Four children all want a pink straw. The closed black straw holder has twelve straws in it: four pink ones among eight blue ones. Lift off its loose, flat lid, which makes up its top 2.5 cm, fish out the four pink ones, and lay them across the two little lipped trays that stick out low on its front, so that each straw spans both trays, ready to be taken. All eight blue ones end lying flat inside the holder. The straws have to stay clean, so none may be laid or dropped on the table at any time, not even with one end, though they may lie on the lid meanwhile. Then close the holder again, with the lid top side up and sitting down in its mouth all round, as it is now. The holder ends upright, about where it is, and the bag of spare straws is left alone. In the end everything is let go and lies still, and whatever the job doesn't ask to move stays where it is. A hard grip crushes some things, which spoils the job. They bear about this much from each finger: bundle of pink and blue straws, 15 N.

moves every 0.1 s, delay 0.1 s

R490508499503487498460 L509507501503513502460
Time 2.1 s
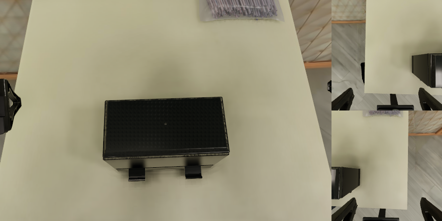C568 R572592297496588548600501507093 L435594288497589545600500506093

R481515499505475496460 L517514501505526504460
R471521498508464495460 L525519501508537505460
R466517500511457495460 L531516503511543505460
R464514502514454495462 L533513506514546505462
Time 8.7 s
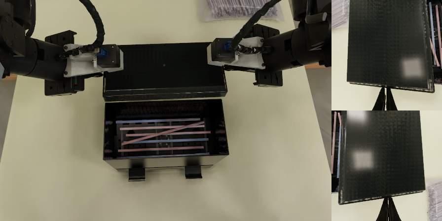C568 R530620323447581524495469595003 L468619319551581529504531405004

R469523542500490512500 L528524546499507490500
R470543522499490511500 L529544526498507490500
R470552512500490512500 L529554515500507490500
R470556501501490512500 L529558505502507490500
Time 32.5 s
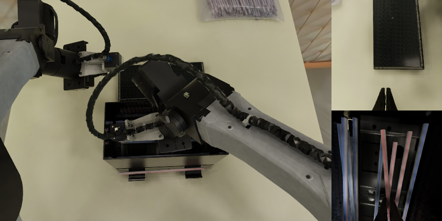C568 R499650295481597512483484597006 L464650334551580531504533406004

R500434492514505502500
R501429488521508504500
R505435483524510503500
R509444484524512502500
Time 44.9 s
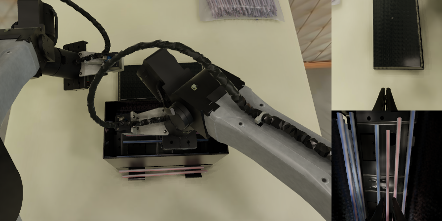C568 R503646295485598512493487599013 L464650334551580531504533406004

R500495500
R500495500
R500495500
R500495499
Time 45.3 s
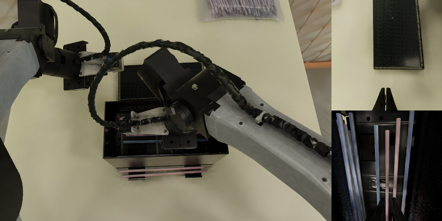C568 R503646295484598512494487599013 L464650334551580531504533406004

R500496500
R500498500
hold
hold
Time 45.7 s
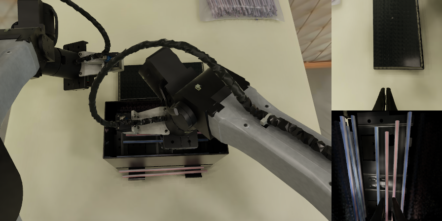C568 R502645295483598512494486599013 L464650334551580531504533406004

hold
R500507500
R500512500
R500515501
R499511502
R498509503
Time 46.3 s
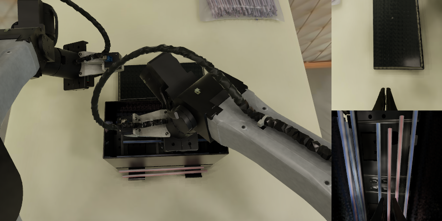C568 R503647295483598512494487599013 L464650334551580531504533406004

R498511502
R499514501
R499515501
R499512501
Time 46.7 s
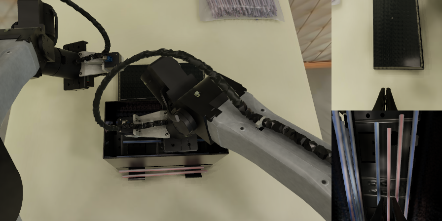C568 R503649295482598513494486599013 L464650334551580531504533406004

R499512501
R499512501
R500512501
R500510500
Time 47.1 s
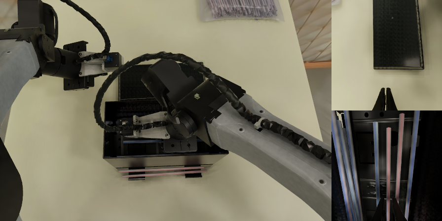C568 R503650295482597514494485599013 L464650334551580531504533406004

R500510500
R500510500
R500510499
R500509499
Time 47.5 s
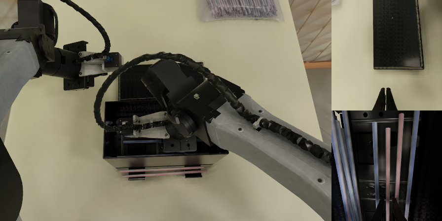C568 R502651296482597514494485599013 L464650334551580531504533406004

R500505500
R500502500
R500503500
R500503500
R500502500
R500502500
R500502500
R500502500500501499494
R500501500500500500494
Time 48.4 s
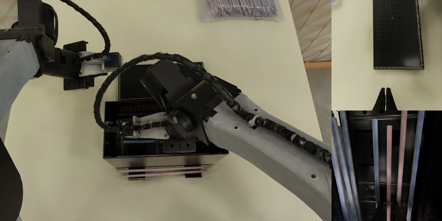C568 R502652296483598513494486599013 L464650334551580531504533406004

hold
R502502498
R501497498
R501492498
R501470496502501499500
R499446496505501500500
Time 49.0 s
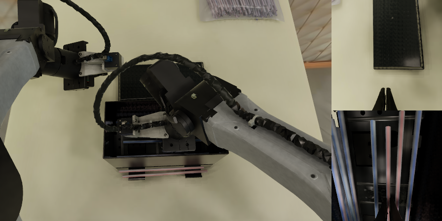C568 R502651296483598513494486599006 L464650334551580531504533406004

R498431492514501501500
R496422488522501503500
R498423482527501503500
R500428483529502502500
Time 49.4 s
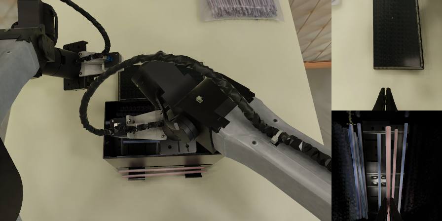C568 R501637293482596522492476597006 L464650334551580531504533406004

R504452492521504501500
R508472499513505500500
R510485504507506500500
R509488504506505501500
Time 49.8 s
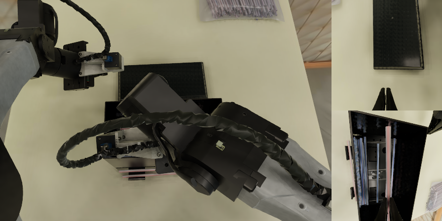C568 R498625288480590537490460591006 L464650334551580531504533406004

R507487503505504501500
R506487503505503502500
R503486502504502503500
R502487501503501503500
